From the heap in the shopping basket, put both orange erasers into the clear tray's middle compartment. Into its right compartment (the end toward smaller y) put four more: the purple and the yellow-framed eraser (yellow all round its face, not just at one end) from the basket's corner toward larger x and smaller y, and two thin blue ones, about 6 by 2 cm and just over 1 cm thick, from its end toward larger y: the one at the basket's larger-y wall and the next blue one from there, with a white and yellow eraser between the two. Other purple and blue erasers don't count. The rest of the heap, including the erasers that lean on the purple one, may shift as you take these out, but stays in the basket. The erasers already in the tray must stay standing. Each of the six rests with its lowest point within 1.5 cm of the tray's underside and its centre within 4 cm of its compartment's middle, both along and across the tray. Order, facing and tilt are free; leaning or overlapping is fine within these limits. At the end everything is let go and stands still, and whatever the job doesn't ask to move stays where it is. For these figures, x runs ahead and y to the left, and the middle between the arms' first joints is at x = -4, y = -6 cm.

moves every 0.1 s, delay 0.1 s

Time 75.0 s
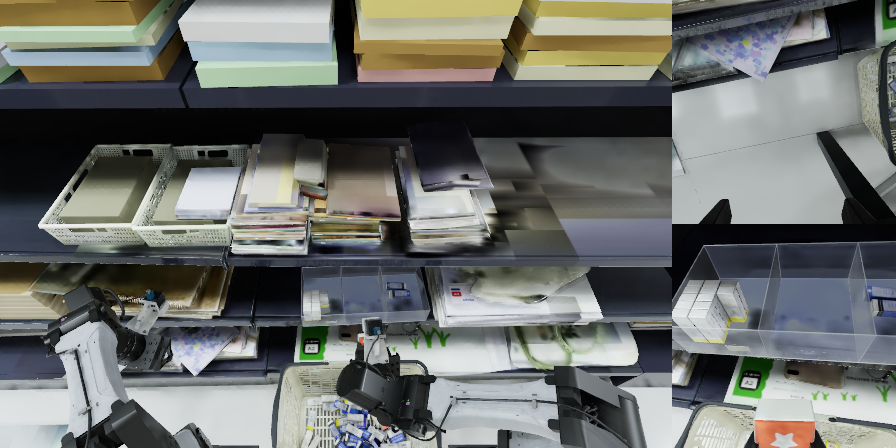C549 R512693329483555582598507516025 L398689319508597522598497480063

R508494535501506493490
R499495530502502496490
R491493521
R487491517503499503490
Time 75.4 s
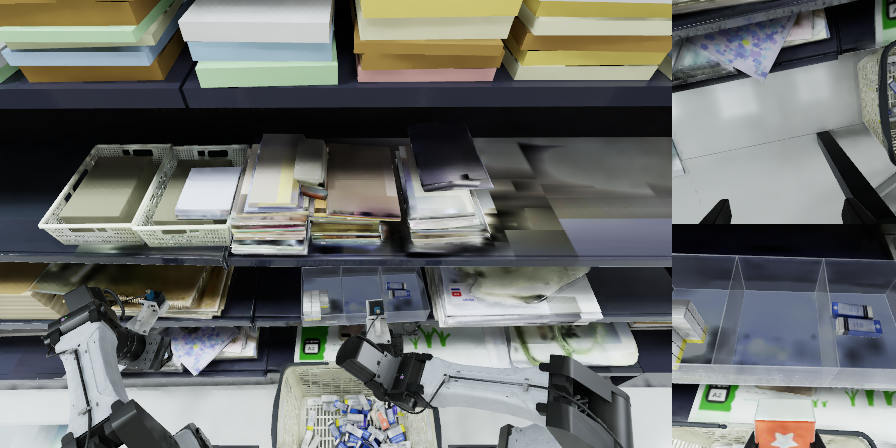C549 R518694338495558581600497508024 L398689319508597522598497480063

R486488513503499505490
R487486510504499505490
R489486508504500505490
R489486507504500505490
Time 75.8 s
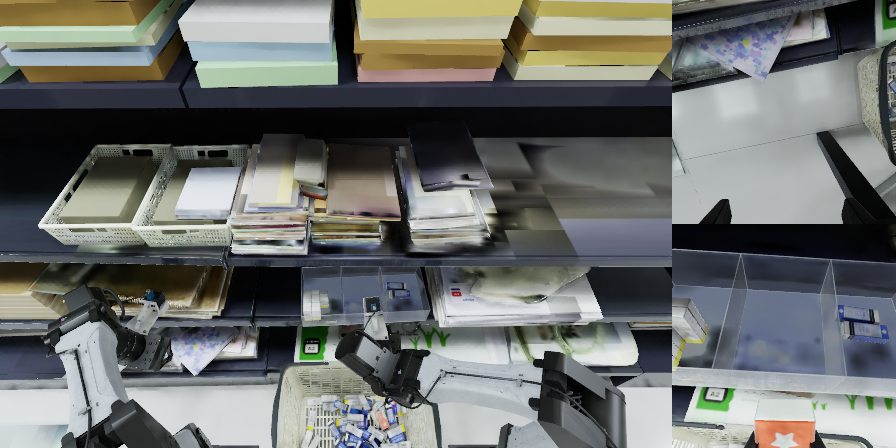C549 R517695340494558581599495511024 L398689319508597522598497480063

R490487507504501506490
R490486507504501506490
R490486507504501506490
R490487507504501505490
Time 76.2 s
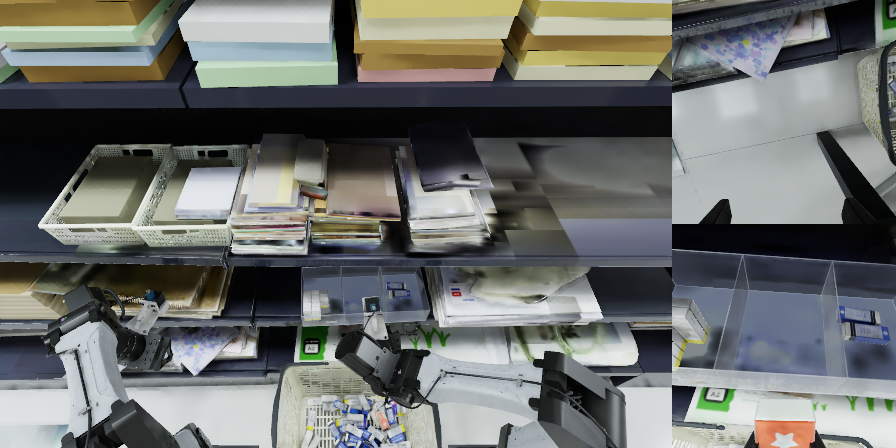C549 R517694340494558581599495511024 L398689319508597522598497480063

R490487507504501505490
R490487507504501505490
R490487507504501506490
R490487507504501506490
R492488506503501505490
R494490505503501504490
R494490505503501503490
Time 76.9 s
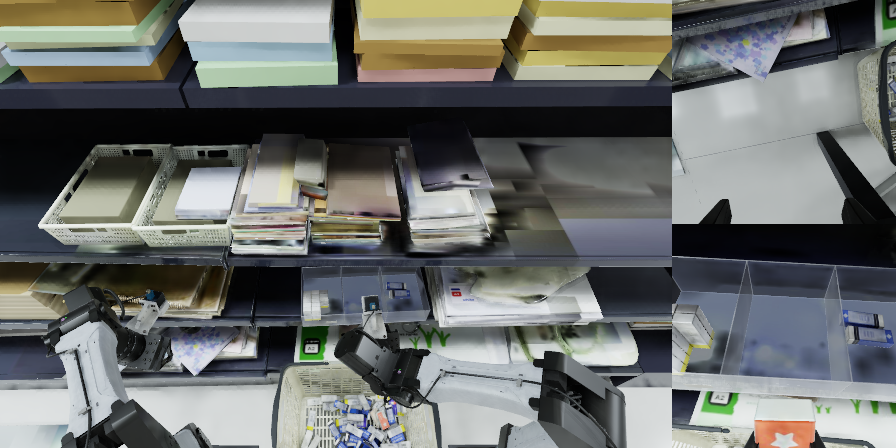C549 R516693340492557582599497511024 L398689319508597522598497480063

R494491505503501503490
R495491505503501503490
R495491504503501503490
R495491505502501503490
R495491505502501503490
R495491505503501503490
R495492504502501503490
R496493504502501503490
R496493504502501503490
R495493504502501503490
R495493504502501503490
R496493504502501503490
R496493504502501503490
R495493504502501503490
R496493504502501503490
R496493504502501503490
R494492513503502503490
R492491522505502504490
R488490535507502504490
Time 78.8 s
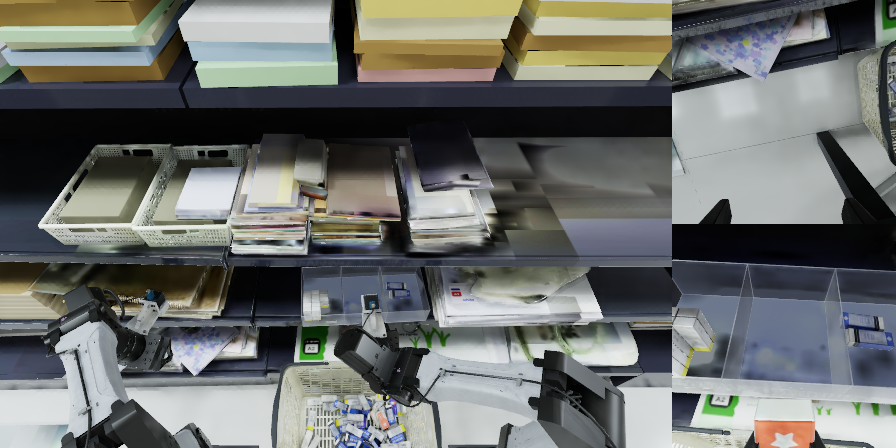C549 R516693342493557582599497510024 L398689319508597522598497480063

R485488543508502505490
R483489546506501506490
R482492546505501506490
R486504537498501505490
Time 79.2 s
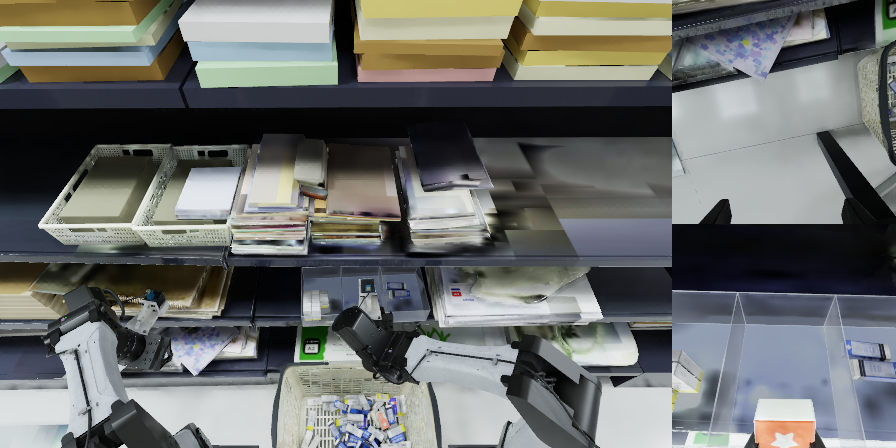C549 R514694354496554584600497507024 L398689319508597522598497480063

R489516529492501504490
R492522521486500503490
R494524517483500502490
R494523513482500502490
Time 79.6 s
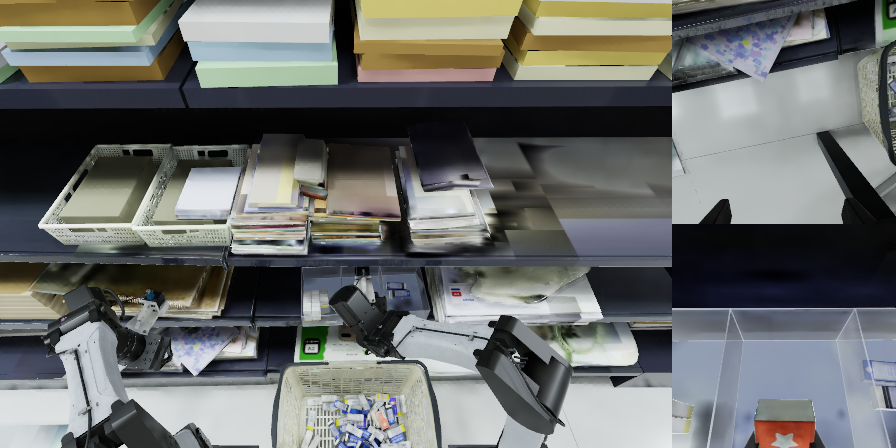C549 R513699364497561579600499505024 L398689319508597522598497480063

R495521509481500502490
R496520506481500502490
R497519505482500501490
R498516503485500501490
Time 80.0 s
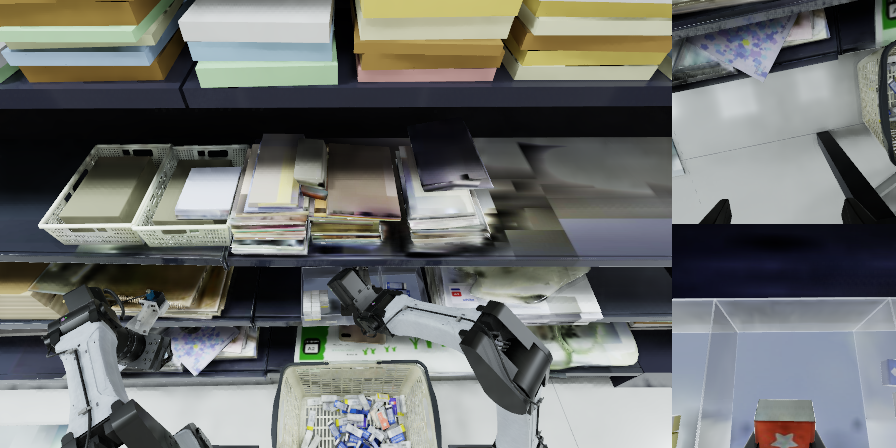C549 R512705368496574567600500505024 L398689319508597522598497480063

R498513500488500501490
R498508498492501501490
R498504499496501501490
R497501501498502502514
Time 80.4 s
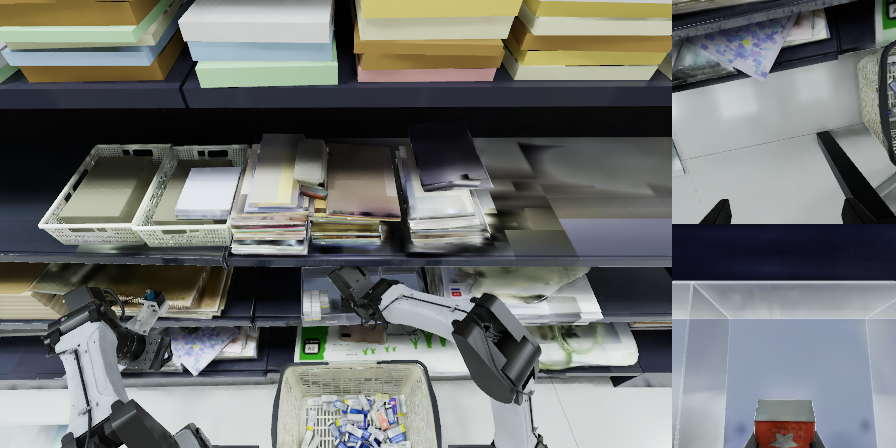C549 R512709368497582558600500506024 L398689319508597522598497480063

R498500502500502502507
R497499503
R497499503
R498499503
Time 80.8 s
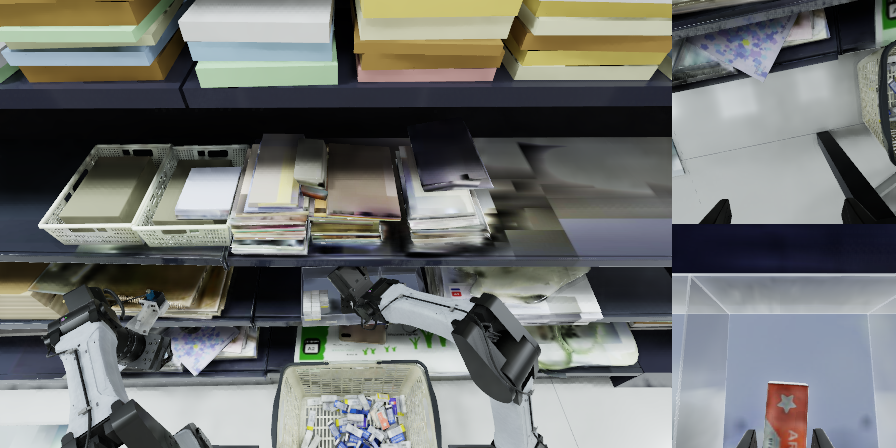C549 R512709367497582557600500506031 L398689319508597522598497480063

R497499503
R497499503
R498500502500501501500
R499501502501500500500
R499501502
R499501502
R499501502
R499501502
R499501502
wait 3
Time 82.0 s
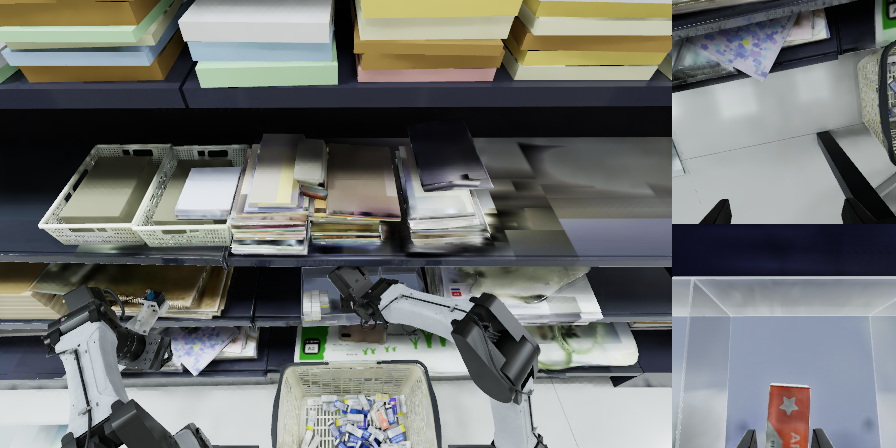C549 R512709368496582557600501506031 L398689319508597522598497480063

hold
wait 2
R501481499508500501500
R501463498517501502500
R503455494522501502500
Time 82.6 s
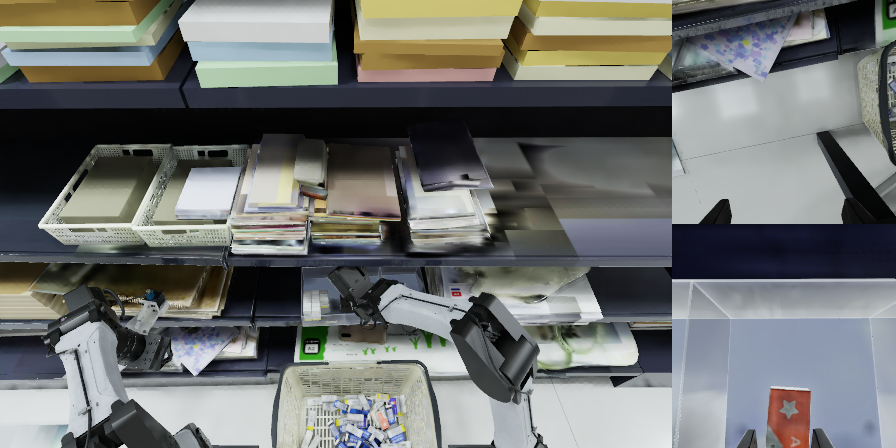C549 R512710368497581559600500506031 L398689319508597522598497480063

R499447491526500504500
R497444489528500505500
R499448486528501505500
R501449479527502504500
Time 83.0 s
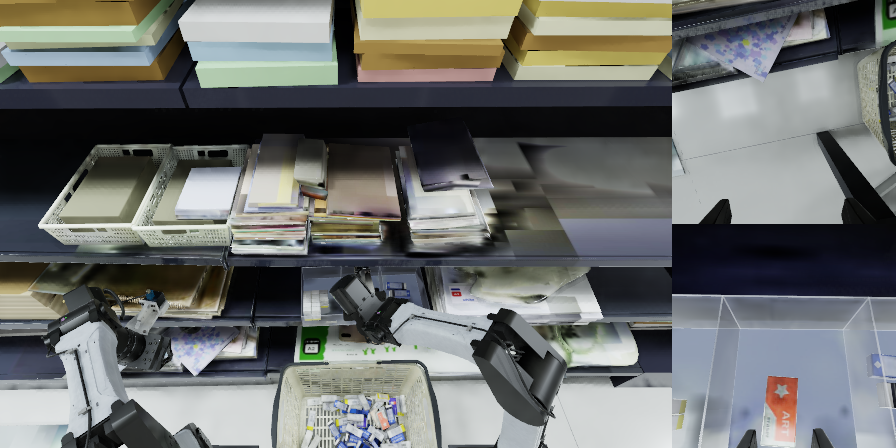C549 R513700363496567574600498507031 L398689319508597522598497480063

R502448473525502504500
R507456459518503504500
R511465446511504504500
R515507453505504502500
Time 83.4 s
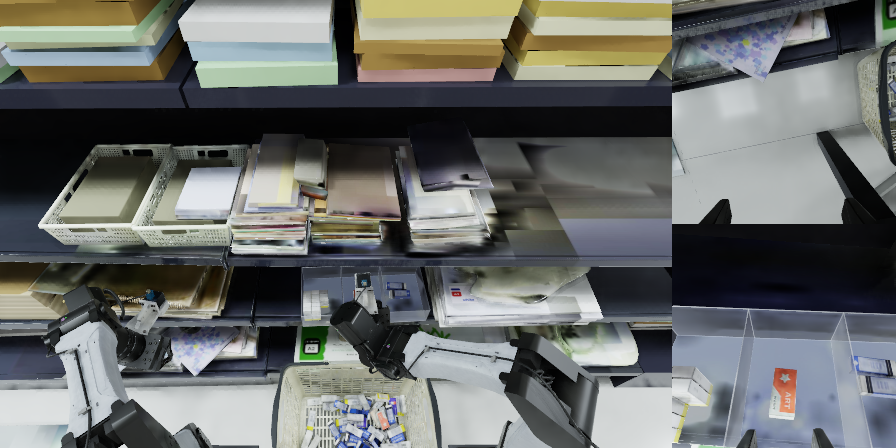C549 R512690352494551586600497509031 L398689319508597522598497480063

R518548464501503500500
R522580475496500497506
R516586479493497499506
R508576481491495504500
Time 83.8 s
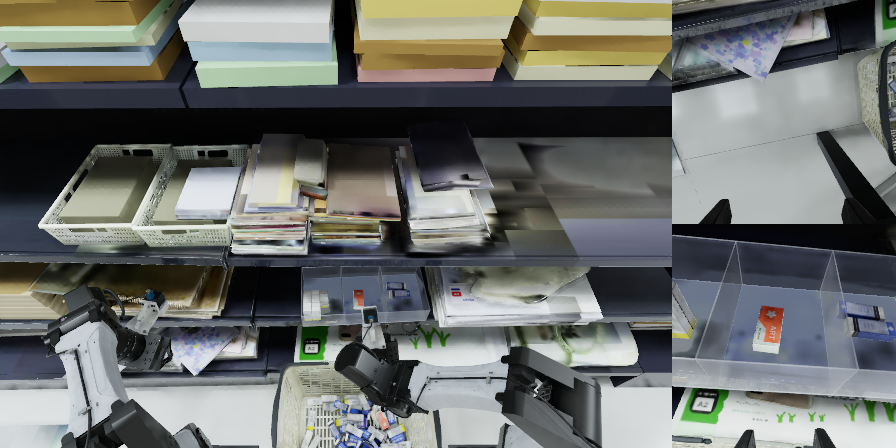C549 R519706340497553585599490510035 L398689319508597522598497480063

R500570480489493508500
R499569477484491508500
R500572474481489506500
R501574472478489506500
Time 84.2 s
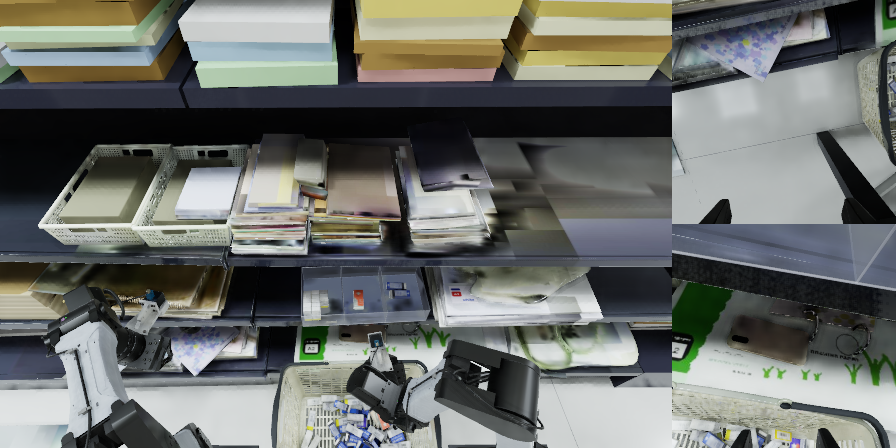C549 R525732333495564576598487517036 L398689319508597522598497480063

R502576470476488505500
R505578469475489504500
R505578469476489504500
R504578469477490504500
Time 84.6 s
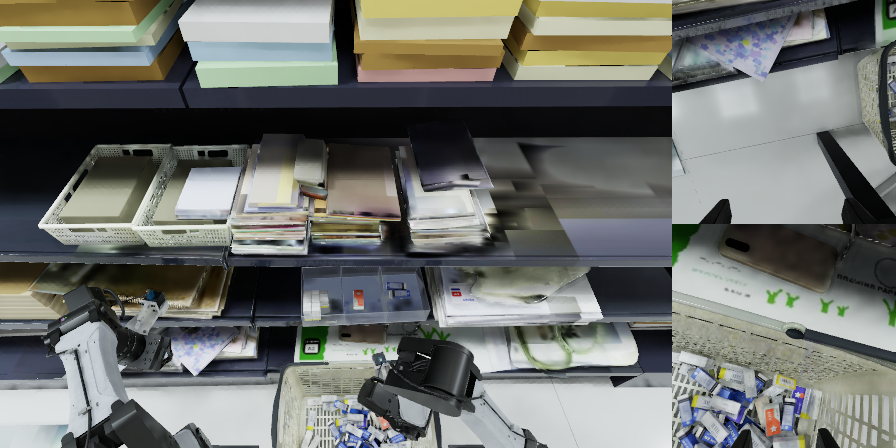C549 R531759323492581557595490528036 L398689319508597522598497480063

R501577472478491505500
R498575475480493507500
R499575475481494507500
R498563479485494507500
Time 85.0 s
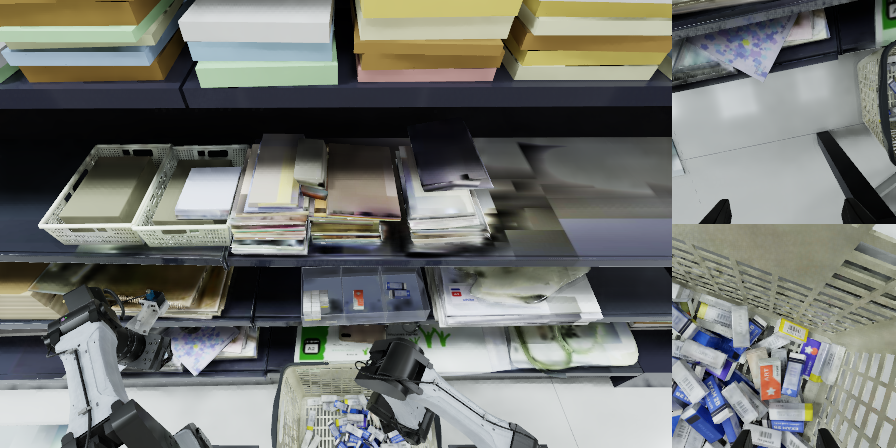C549 R536786315490592538594496535036 L398689319508597522598497480063

R495551483488495507500
R491532489491495508500
R489522493494496508500
R491513495495497506500
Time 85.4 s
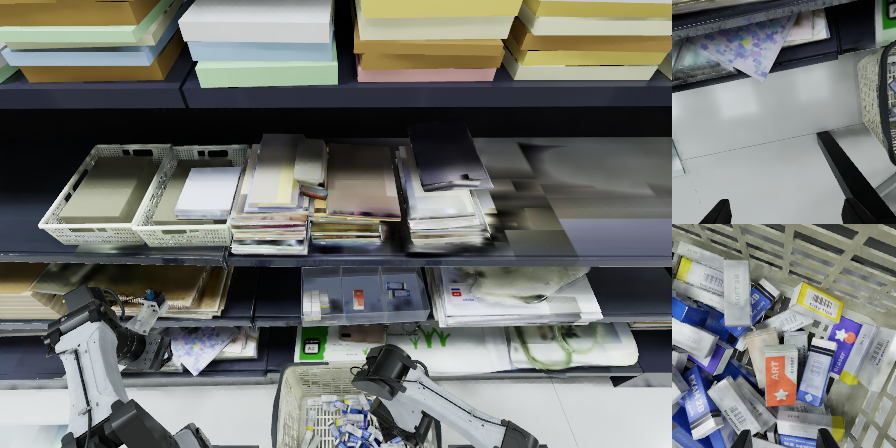C549 R536803311484595528592504538036 L398689319508597522598497480063

R493510495496498505500
R496505494496498503500
R499503494497499502500
R501502493497499501500
